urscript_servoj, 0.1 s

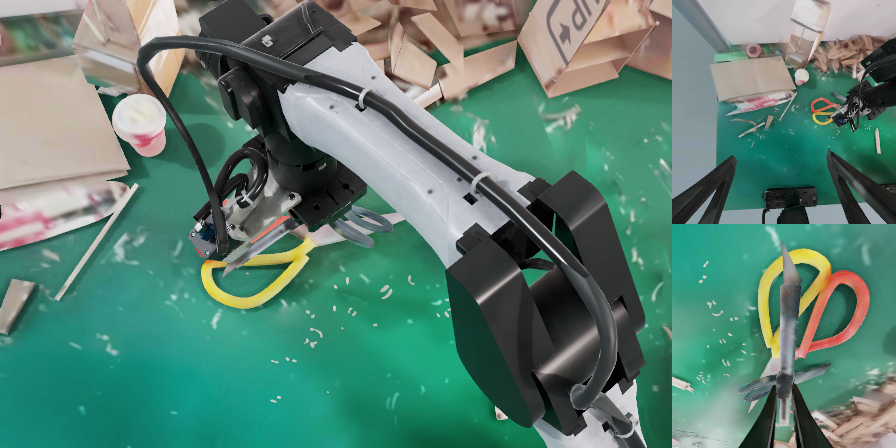R joints 34 132 115 -76 0 -90, 360 16 64, -3 -2 -100, 82 57 -4, 13. L joints 12 76 99 -85 7 10, 270 267 314, 49 -2 -87, -1 -100 1, 92. Camera 53 14 803, 36 -3 -93, -7 -100 0
servoj([0.6012, 2.2998, 2.0000, -1.3201, 0.0071, -1.5745]) # right
rq_move(218) # right
servoj([0.2020, 1.3264, 1.7291, -1.4798, 0.1219, 0.1820]) # left
rq_move(0) # left

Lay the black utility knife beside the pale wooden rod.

servoj([0.5939, 2.1088, 1.7884, -1.2695, 0.0035, -1.0904]) # right
rq_move(255) # right
